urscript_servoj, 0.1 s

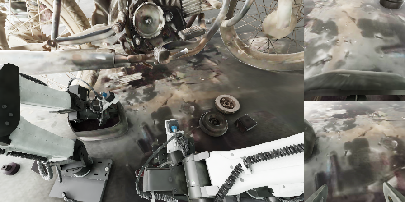R joints 98 88 40 -29 58 74, 107 -16 96, 82 24 -52, 28 -96 0, 84. L joints 16 83 22 -16 56 71, 229 209 45, 34 -76 -55, -90 -44 5, 0. Camera -76 0 550, 60 11 -79, 11 -99 -5
servoj([1.7020, 1.5289, 0.6989, -0.5025, 1.0041, 1.2927]) # right
rq_move(28) # right
servoj([0.2720, 1.4547, 0.3908, -0.2813, 0.9730, 1.2441]) # left
rq_move(255) # left

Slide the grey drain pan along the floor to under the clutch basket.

servoj([1.7050, 1.5315, 0.6991, -0.5070, 1.0425, 1.2968]) # right
rq_move(25) # right
servoj([0.0867, 1.3961, 0.3049, 0.1643, 0.9473, 0.8367]) # left
